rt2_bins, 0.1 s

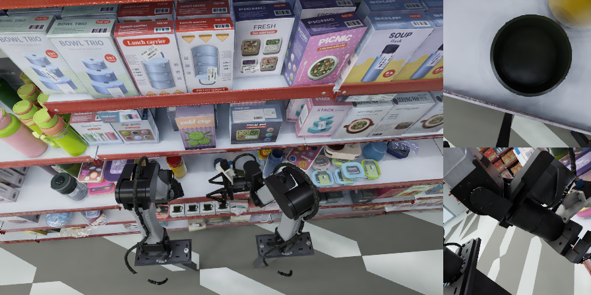R 211 40 295, 0 99 -15, 83 -8 -54, 92. L 269 246 98, 35 12 -93, 31 -95 -1, 93. Camera -119 -1 1181, 50 -1 -87, -5 -100 -2

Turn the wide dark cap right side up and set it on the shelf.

0 128 128 128 128 128 128 0 128 128 128 128 128 128 0
